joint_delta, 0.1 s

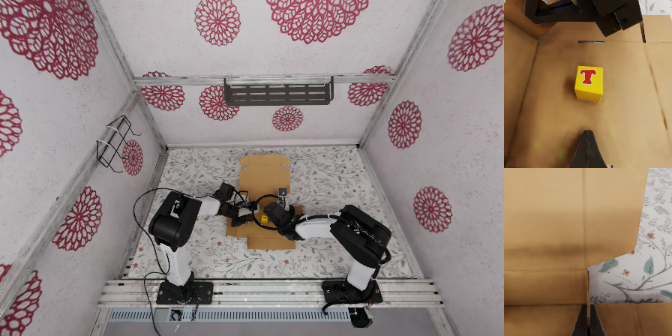R joints 50 104 46 7 40 38, 337 -74 46, 82 -4 -57, -4 -100 1, 2. L joints -22 110 51 -8 46 59, 286 57 16, -2 -76 -65, -100 3 0, 0. Camera -126 41 891, 63 1 -78, -1 -100 -2

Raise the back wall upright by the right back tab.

R501493495507503482498
